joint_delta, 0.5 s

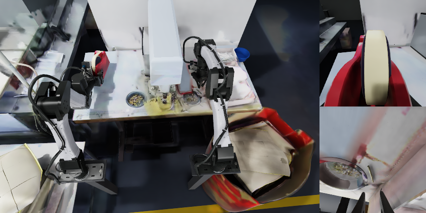R joints 2 147 137 -94 5 -23, 436 -304 50, -23 -8 -97, 43 -90 -3, 18. L joints 1 119 49 61 10 1, 527 287 108, 98 -16 -16, -16 -99 0, 68. Camera -193 -36 878, 52 -3 -85, -5 -100 0

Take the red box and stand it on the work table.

R499504517501507496499 L503543544505449492459
